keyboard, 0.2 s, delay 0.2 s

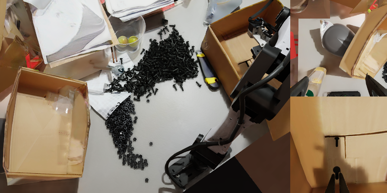R 365 842 420, -2 100 6, 94 0 35, 5. L -399 629 77, -22 90 37, 84 -2 54, 92. Camera 932, 0 94 34, 100 0 0

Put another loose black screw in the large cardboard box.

R> d1 f11 x5
